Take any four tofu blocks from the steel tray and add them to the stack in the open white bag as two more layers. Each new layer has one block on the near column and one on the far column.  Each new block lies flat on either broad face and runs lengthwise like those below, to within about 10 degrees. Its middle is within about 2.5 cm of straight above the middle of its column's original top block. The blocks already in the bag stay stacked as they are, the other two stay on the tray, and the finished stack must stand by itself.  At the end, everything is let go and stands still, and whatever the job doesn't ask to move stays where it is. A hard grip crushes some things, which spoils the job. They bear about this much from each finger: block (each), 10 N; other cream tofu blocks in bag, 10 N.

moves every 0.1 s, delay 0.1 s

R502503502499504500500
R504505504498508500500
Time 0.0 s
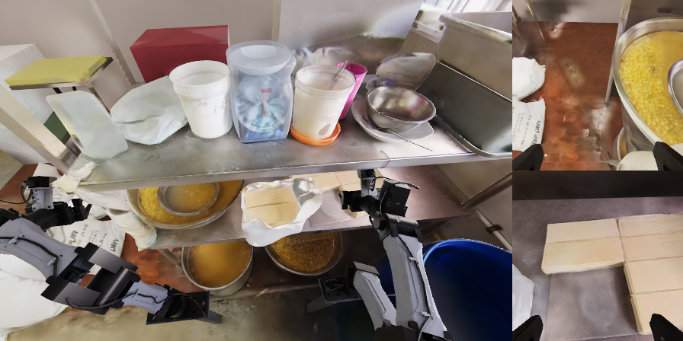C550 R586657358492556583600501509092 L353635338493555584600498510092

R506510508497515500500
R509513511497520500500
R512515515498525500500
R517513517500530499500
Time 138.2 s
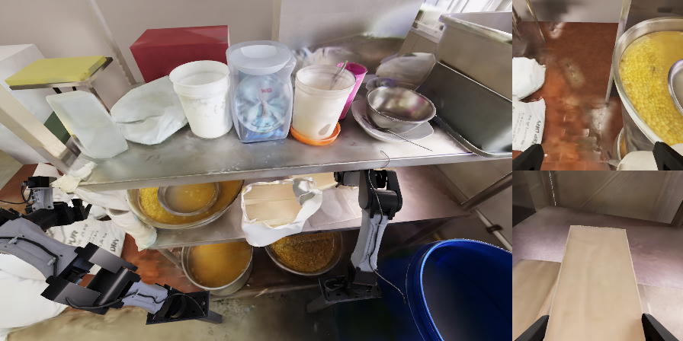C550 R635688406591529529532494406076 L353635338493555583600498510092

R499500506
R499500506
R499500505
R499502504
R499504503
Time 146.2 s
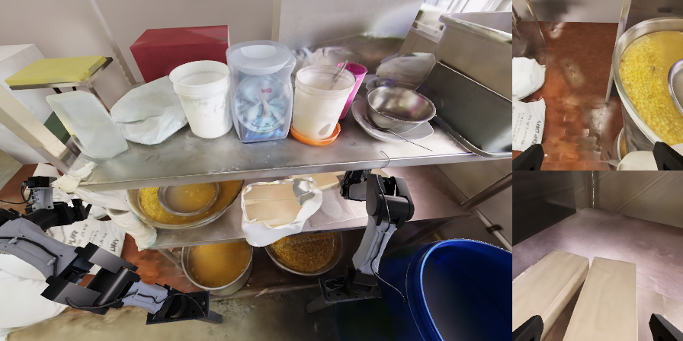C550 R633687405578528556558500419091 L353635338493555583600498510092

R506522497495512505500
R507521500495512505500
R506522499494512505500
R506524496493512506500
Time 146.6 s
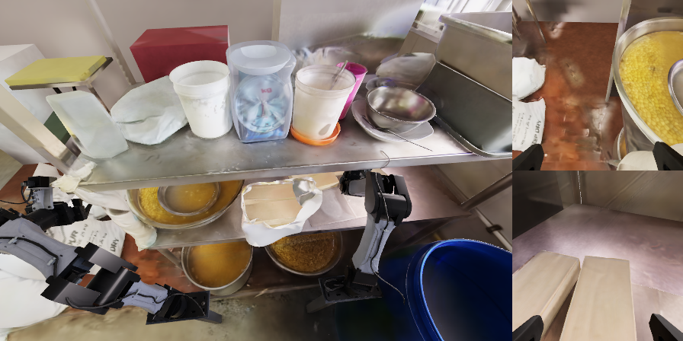C550 R636689406582532547549501413091 L353635338493555583600498510092

R505524494493512507500
R505523493493510506500
R503522493494508505500
R502521493494506503500
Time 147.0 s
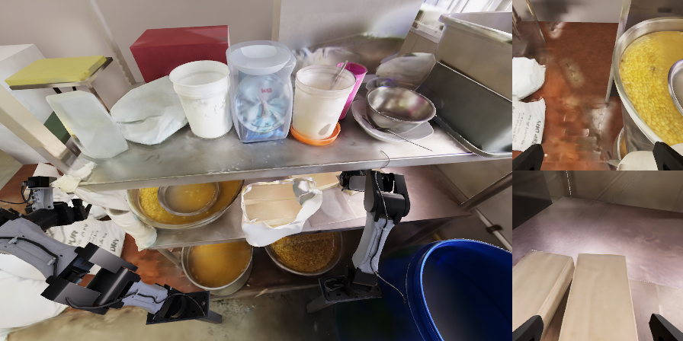C550 R637690406583536542544502410091 L353635338493555583600498510092

R503519494495505502500
R503517496495505501500
R503515496496505501500
R502513496496504501500
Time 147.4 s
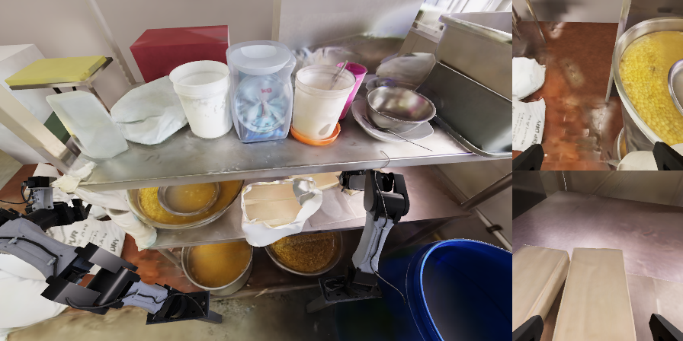C550 R637693405584539539542500409091 L353635338493555583600498510092

R501507496498502500500
R501501499
hold
hold
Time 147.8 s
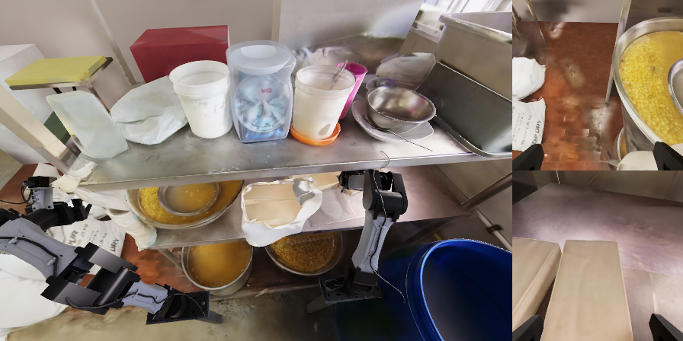C550 R637695404584540535539498408091 L353635338493555583600498510092

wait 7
R498499502500500500500
R496498503
R496500502500500502500
R496503500499500503500
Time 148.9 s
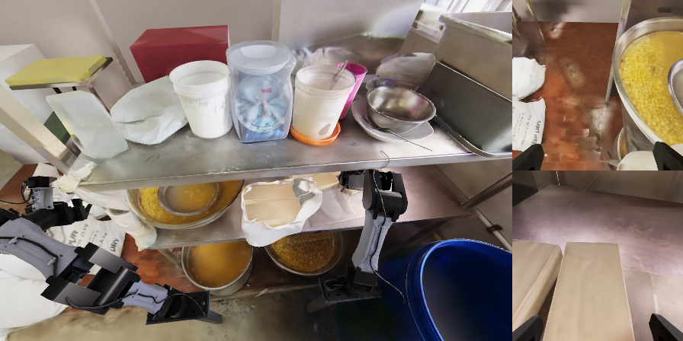C550 R638695404585540535539498408091 L353635338493555583600498510092

R495508499497500505500
R495512498496500506500
R495515497495499508500
R495518496494499509500
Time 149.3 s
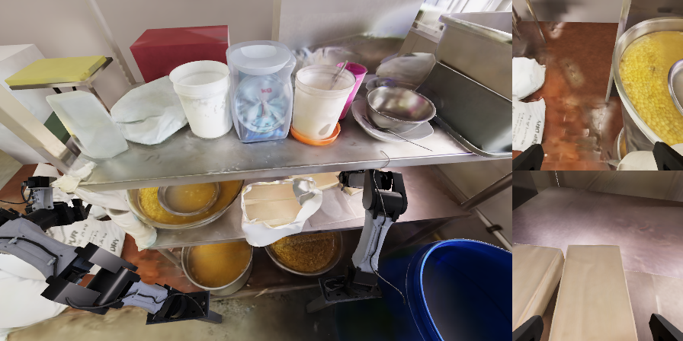C550 R638694405584541535538500407091 L353635338493555583600498510092

R494520496494498510500
R495520497494498510500
R495520497494498510500
R495520497494499510500
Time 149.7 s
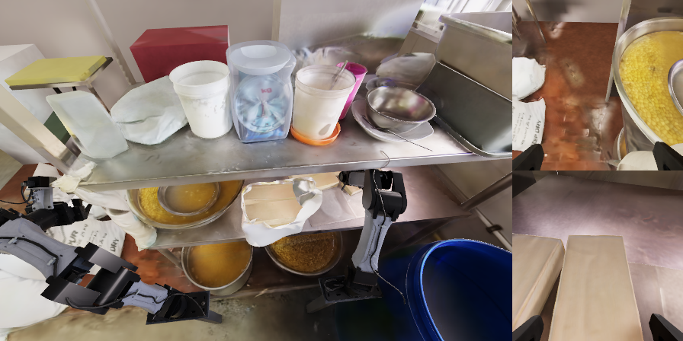C550 R637697406582547534539500408091 L353635338493555583600498510092

R496519496494499509500
R497518495495499509500
R498517494495499508500
R498515494495500507500
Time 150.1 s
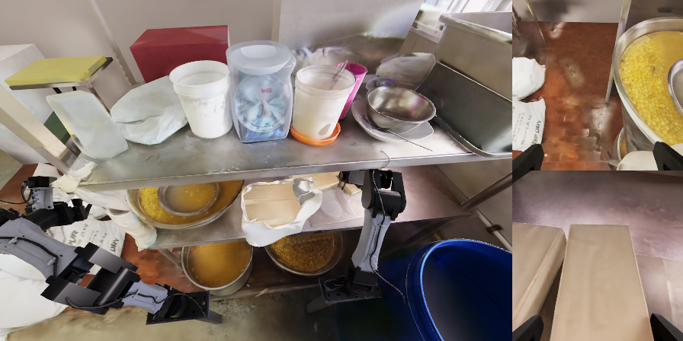C550 R636700406578552533539500408091 L353635338493555583600498510092

R498513495496500505500
R498511495496500504500
R498510494496499504500
R498509494497499504500
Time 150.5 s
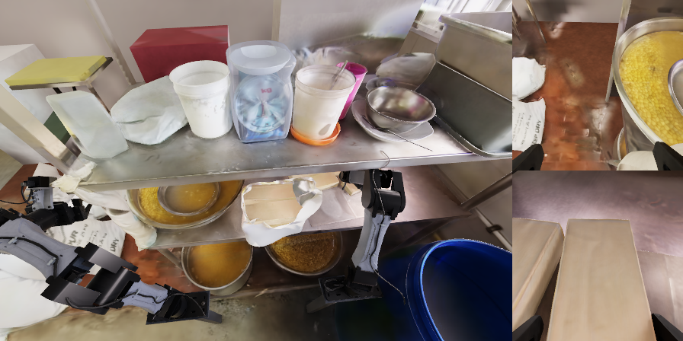C550 R636701406578554533539499408091 L353635338493555583600498510092

R498508494497499504500
R498507495497500503500
R499505495498500502500
R499505495
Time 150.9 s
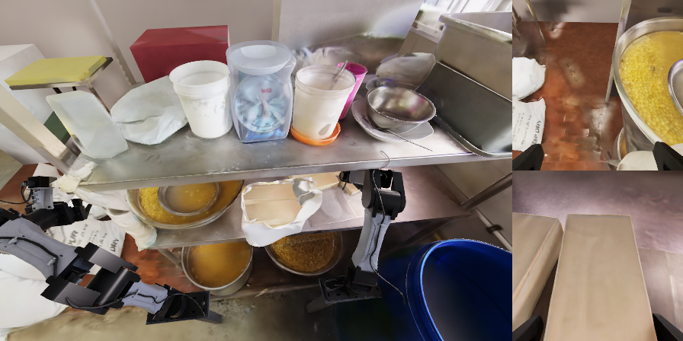C550 R636702406577555532539499408091 L353635338493555583600498510092

R499505496
R499505496
R499504496
R499504497
R499503497
R499503497
R499503497
R499503497
R499503497
R499503497
R499503497
R499503497
R499503497
R499504495498499502500
R499504493
R499503493
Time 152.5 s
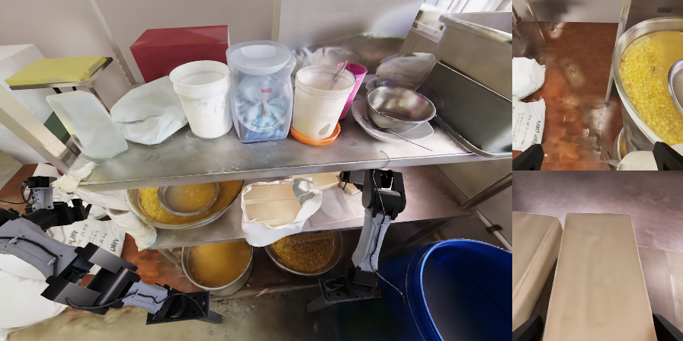C550 R635702406576556533540500408091 L353635338493555583600498510092

R499503493
R499503495498499500495
R499502495498500500495
R499502496498500500495
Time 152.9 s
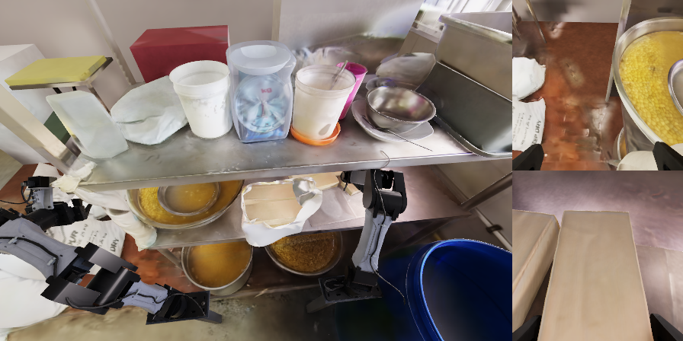C550 R636702405576557533540500408087 L353635338493555583600498510092

R498502497498499500495
R498502498499499500495
R498501499499499500495
R498501499499499500495
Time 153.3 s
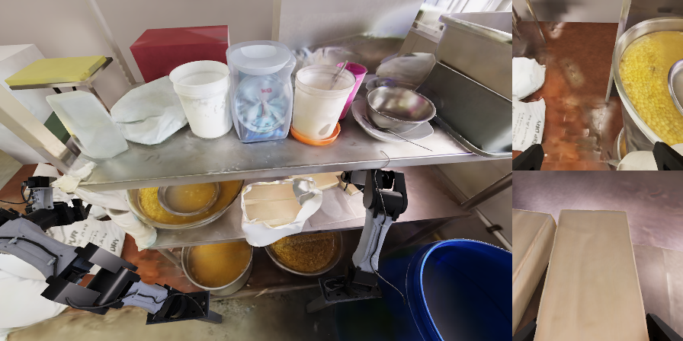C550 R636702404575558533540500408083 L353635338493555583600498510092

R498501498499500499495
R498502498499500499495
R498502498499500499495
R498502497499501499495
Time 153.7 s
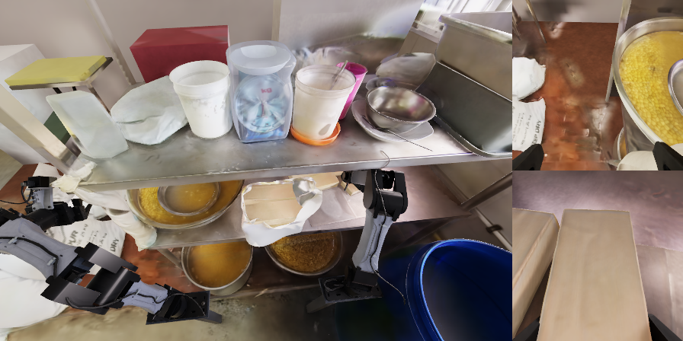C550 R636702405575558533541500409079 L353635338493555583600498510092

R499502497499501499495
R499502497499501499495
R499502497499501499495
R499502497499501499508
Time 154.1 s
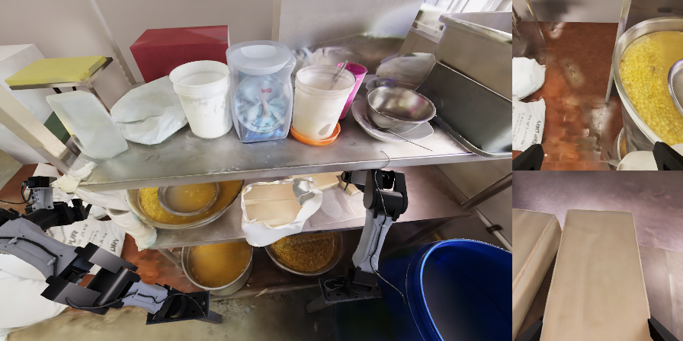C550 R636702405575558533541500409076 L353635338493555583600498510092

R499503497
R499502497
R499502496
R499502496
R500502496
R500502496
R500502496
R499502496
R500502496
R500502496
R500502496
R499502496
R499502496
R500502496
R500503496
R500502496499501499514
